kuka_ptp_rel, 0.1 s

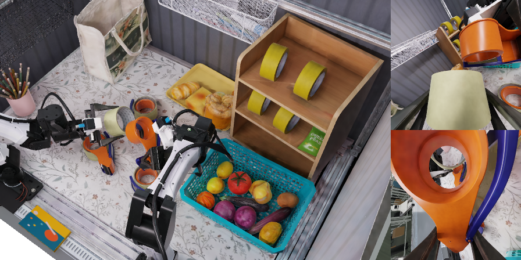R joints 12 85 74 -78 -51 -41, 220 -123 205, -15 76 -63, 76 -31 -56, 46. L joints -45 68 21 47 0 33, 267 38 216, 72 -70 -1, -59 -59 -55, 86. Camera -249 -593 1248, 49 33 -81, 55 -83 -1

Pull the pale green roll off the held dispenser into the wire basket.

R: GRIP(1.7)
L: PTP_REL {A1 1.64, A2 -2.72, A3 0.91, A4 -4.68, A5 -1.03, A6 -0.63}
L: GRIP(81.7)
